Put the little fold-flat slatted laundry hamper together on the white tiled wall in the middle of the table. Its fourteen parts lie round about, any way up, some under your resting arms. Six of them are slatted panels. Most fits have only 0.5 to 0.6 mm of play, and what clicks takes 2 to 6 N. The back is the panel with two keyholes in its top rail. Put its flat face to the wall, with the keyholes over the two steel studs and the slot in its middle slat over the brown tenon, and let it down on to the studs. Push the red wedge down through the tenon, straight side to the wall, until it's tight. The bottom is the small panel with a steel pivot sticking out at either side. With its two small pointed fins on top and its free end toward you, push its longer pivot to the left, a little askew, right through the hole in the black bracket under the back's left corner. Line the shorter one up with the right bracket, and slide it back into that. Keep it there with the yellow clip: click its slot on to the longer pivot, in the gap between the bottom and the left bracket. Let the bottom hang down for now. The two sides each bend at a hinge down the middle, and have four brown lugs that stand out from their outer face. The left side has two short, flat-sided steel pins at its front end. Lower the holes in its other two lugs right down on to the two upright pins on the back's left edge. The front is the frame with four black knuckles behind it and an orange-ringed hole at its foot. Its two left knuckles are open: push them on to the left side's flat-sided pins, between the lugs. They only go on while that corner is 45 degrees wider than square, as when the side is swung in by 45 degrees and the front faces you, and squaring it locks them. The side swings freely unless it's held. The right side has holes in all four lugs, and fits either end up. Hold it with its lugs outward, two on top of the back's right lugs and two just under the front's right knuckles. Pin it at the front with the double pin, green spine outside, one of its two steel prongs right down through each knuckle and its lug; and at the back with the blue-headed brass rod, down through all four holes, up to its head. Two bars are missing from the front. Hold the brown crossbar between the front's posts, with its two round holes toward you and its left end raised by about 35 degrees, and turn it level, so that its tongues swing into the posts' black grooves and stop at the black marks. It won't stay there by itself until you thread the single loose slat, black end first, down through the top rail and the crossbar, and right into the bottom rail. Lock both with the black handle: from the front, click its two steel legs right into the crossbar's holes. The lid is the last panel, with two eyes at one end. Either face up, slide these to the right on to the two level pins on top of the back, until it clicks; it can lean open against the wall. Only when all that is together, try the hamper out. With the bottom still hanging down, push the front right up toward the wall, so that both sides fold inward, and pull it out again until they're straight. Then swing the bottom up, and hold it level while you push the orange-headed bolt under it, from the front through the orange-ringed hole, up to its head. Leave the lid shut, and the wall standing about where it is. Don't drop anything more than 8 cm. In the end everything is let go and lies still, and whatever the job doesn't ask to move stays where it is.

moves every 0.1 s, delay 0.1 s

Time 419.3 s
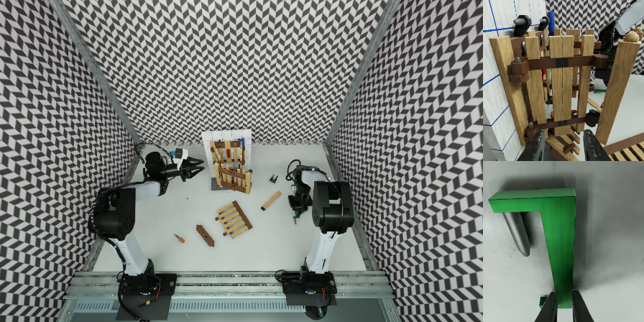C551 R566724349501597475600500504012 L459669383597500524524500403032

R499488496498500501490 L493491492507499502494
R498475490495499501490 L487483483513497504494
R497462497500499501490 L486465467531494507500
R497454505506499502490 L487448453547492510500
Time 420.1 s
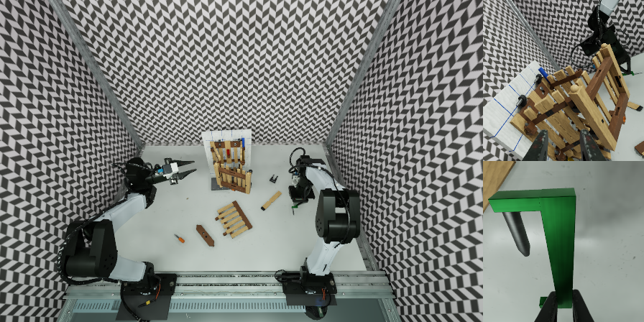C551 R560703361489599506599511505012 L458647363595493531527567431026

R450427571560486519490 L518474474559486514500
R449428568557483517490 L517474478559483513500
R447420563557480516490 L516477484558477513500
R445409560560477515490 L515480490556472513500
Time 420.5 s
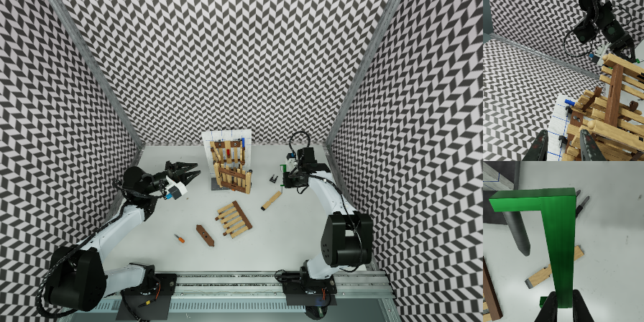C551 R546688378468582548594522525012 L465637354593485534521596485026

R441403551562473514490 L516497500544467513500
R439400542563470513490 L516512510533464513500
R440416528558469510490 L513539522509467511500
R441432516552470508490 L508558531491471509500
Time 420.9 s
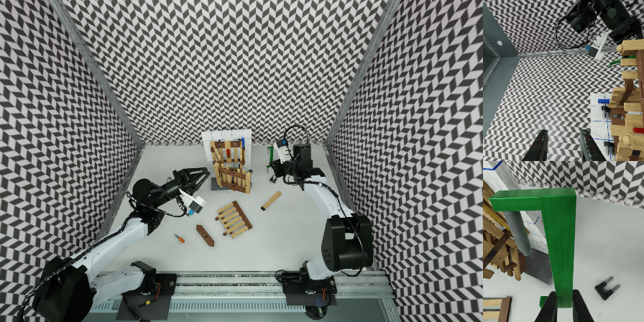C551 R528669391443546568581516557012 L475638351585479549509596525026

R449465500535478504490 L505561532482478506500
R457488486521485502490 L506560528479485504500
R468490480514491501490 L507542521484491503500
R476484481512495501490 L508527516489495501500
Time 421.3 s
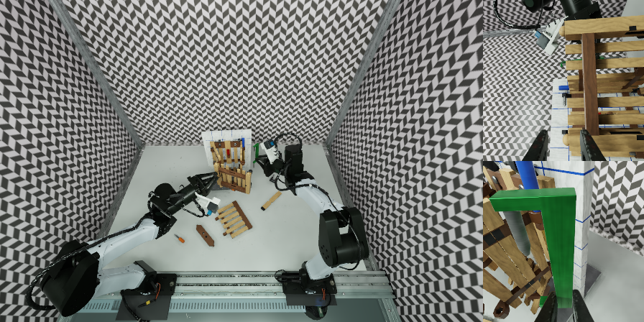C551 R514670389429533562568508573012 L478656360577496564499600508026

R487475489513498501490 L505512509494497499500
R495469494514500502490 L503501504497498498500
R500467499514502502490 L501491501500499497500
R502468500513502502490 L501489500501499497500
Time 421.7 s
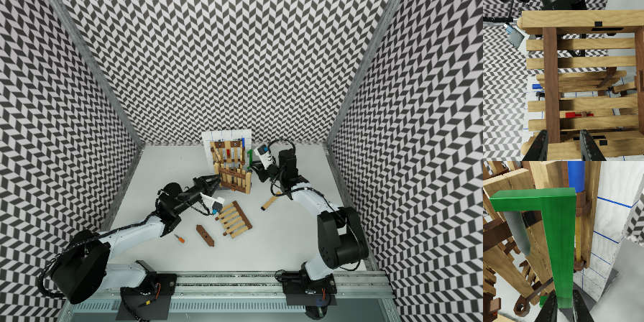C551 R510671386427533560565508576012 L479662362575501566497600502026

R502470500512502501490 L501490500501500497500
R502471500512502501490 L501490499501500497500
R501474500511502501490 L501491499
R500482501508501501490 L501493499
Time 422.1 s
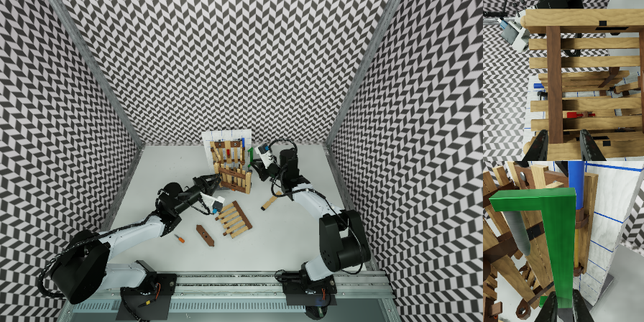C551 R511665386427528563566503575012 L479661362575501566498600502026

R499493501504500500490 L500494499
L500495499
R500503500 L499495499
R500504500 L499496499
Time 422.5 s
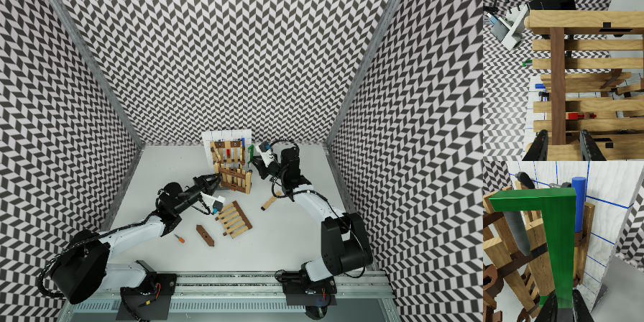C551 R510663386427525564566500575012 L479661362575500566499600502026

R500504500 L499496499
R500503500 L500497500
R500502500
R500503500
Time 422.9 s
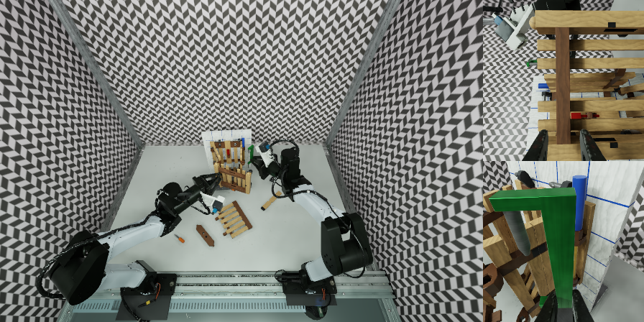C551 R510663386428525564566500575012 L479660362575499566499600503026

R500502500
R500502500
R500502500
R499502500
R500502500
R500502500
R499502500
R500502500
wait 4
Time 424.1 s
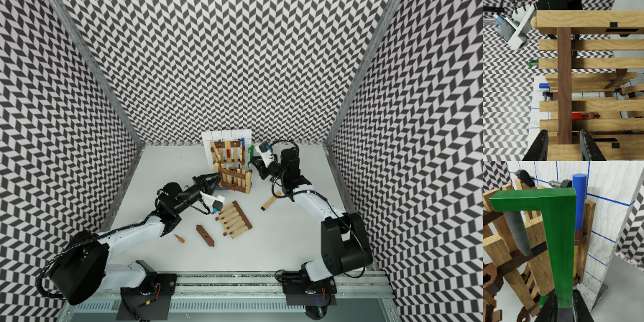C551 R510664386428525564566500575012 L479659362575498566500600503026

hold
hold
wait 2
L506501496500501500518
L512502493501501499518
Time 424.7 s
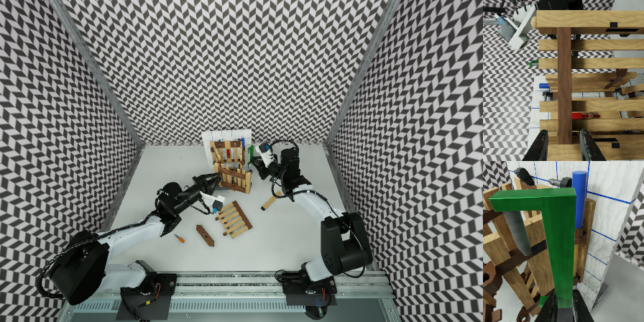C551 R510664386427525564566500575012 L480659362575498566500600503034

L511502493501501499510
L511502498
L508503503501499499500
L509503503
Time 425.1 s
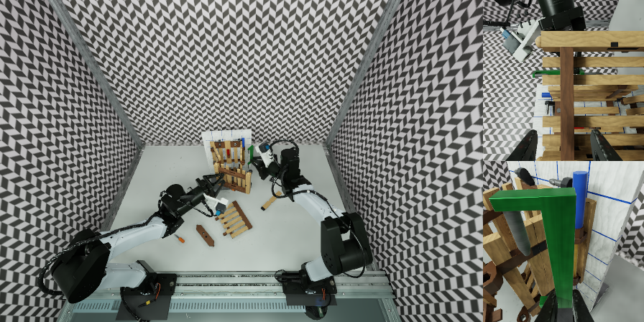C551 R510664386427525564566501575012 L484659360576497564500600504044

L508501505
L507499506
L506498508
L506500508
